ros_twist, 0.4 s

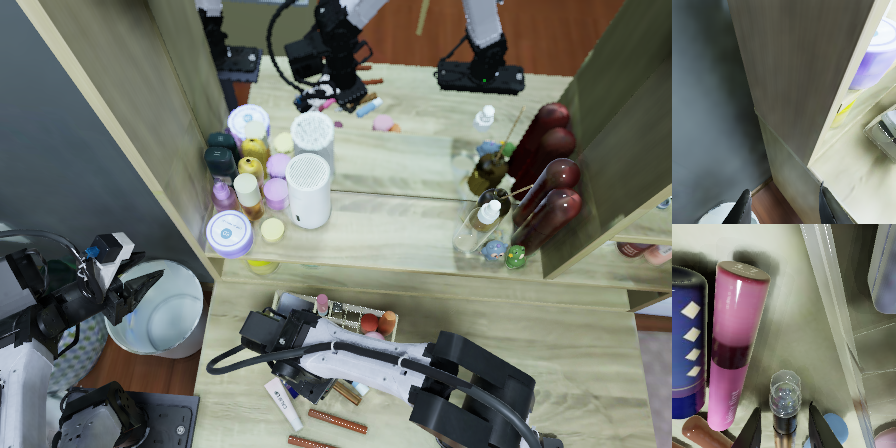R 104 -10 16, -7 -13 -99, 86 -51 1, 29. L 239 290 149, 67 -57 -48, -64 -77 1, 41. Camera 16 -23 896, 40 2 -92, 8 -100 1

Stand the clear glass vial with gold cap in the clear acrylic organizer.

right_twist: {linear: {x: 0.001, y: 0.002, z: 0.009}, angular: {x: 0.03, y: -0.01, z: 0.00}}
right_gripper: {position: 0.007}
left_twist: {linear: {x: 0.000, y: 0.000, z: 0.000}, angular: {x: 0.00, y: 0.00, z: 0.00}}
left_gripper: {position: 0.040}
